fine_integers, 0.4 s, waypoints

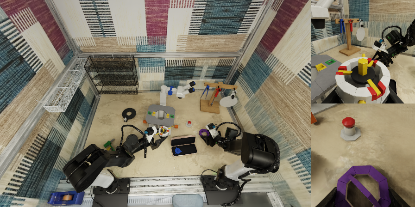R 297 -299 22, 68 45 -58, 56 -83 0, 66. L 228 16 189, 43 -90 0, -90 -43 0, 56. Camera -112 56 884, 63 -1 -77, -3 -100 -1
29690,-29917,2232,-24658,-7546,-12727,6601,22757,1634,18895,15294,-9630,15276,5580

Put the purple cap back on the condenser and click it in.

30266,-29242,7483,-24183,-8432,-12480,5488,22757,1631,18887,15311,-9637,15258,4954
